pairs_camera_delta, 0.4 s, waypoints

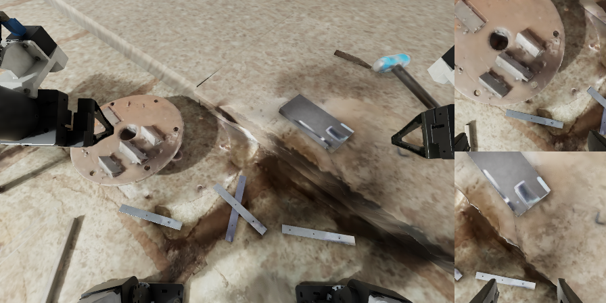R 305 -20 300, 0 5 100, 100 -4 0, 50. L -240 -36 299, 3 5 100, 100 2 -3, 93. Camera 538, -1 -49 -87

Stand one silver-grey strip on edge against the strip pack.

R: position x=-30 y=+98 z=+63 rotation rx=-3.6 ry=-16.8 rz=-30.3 grip=-4
